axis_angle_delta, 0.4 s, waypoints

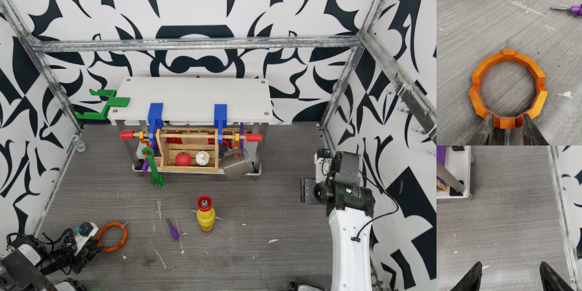R 268 -362 222, 57 -5 -82, -8 -100 1, 65. L 179 316 29, 55 -50 -67, -67 -74 0, 33. Camera -110 -83 889, 63 0 -77, -1 -100 -1

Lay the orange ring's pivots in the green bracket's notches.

right rotation: -0.50 -0.49 0.71 0.1; gripper: 6.5
left position: 0.0 0.1 0.0; rotation: 0.93 -0.37 -0.03 0.6; gripper: 0.0
